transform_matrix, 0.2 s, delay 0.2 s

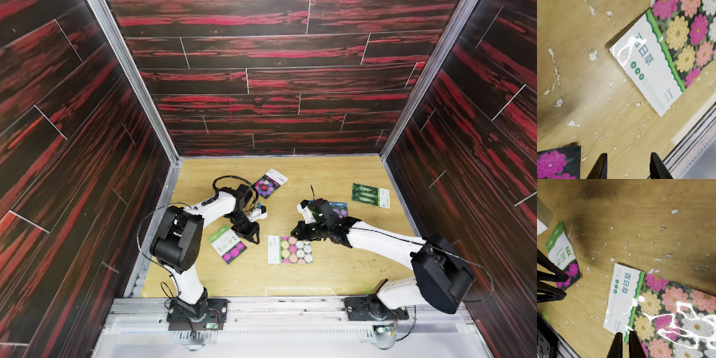R 240 -37 99, 24 63 -74, 20 -78 -60, 7. L 229 116 67, -28 -38 -88, -53 -71 47, 33. Camera -126 50 892, 63 1 -78, -1 -100 -2
right matrix: 0.952 0.197 0.235 0.240 0.005 -0.775 0.631 -0.037 0.307 -0.600 -0.739 0.099; gripper: 0.007
left matrix: 0.804 -0.527 -0.276 0.229 -0.595 -0.706 -0.385 0.116 0.008 0.473 -0.881 0.067; gripper: 0.033

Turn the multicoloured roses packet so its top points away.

right matrix: 0.771 0.630 0.090 0.205 0.615 -0.774 0.149 -0.103 0.164 -0.060 -0.985 0.070; gripper: 0.000
left matrix: 0.845 -0.351 -0.403 0.254 -0.529 -0.441 -0.725 0.084 0.077 0.826 -0.558 0.073; gripper: 0.034
